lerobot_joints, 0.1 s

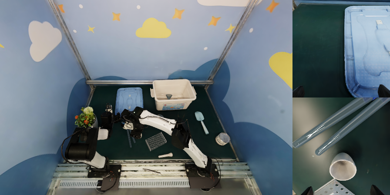R joints 62 135 126 -80 0 -13, 218 100 85, 0 1 -100, 96 -27 -1, 70. L joints -2 90 23 39 -6 -3, 382 312 70, 87 9 -48, 10 -100 -1, 96. Camera -119 50 884, 64 -1 -77, -1 -100 0
{"right_j1.pos": 61.9, "right_j2.pos": 135.3, "right_j3.pos": 125.6, "right_j4.pos": -79.8, "right_j5.pos": 0.1, "right_j6.pos": -12.8, "right_grip.pos": 73, "left_j1.pos": -1.6, "left_j2.pos": 89.8, "left_j3.pos": 23.1, "left_j4.pos": 38.7, "left_j5.pos": -6.4, "left_j6.pos": -3.3, "left_grip.pos": 100}

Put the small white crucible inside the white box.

{"right_j1.pos": 61.5, "right_j2.pos": 135.5, "right_j3.pos": 118.4, "right_j4.pos": -72.7, "right_j5.pos": 0.1, "right_j6.pos": -13.1, "right_grip.pos": 72, "left_j1.pos": -1.6, "left_j2.pos": 89.8, "left_j3.pos": 23.1, "left_j4.pos": 38.7, "left_j5.pos": -6.4, "left_j6.pos": -3.3, "left_grip.pos": 100}
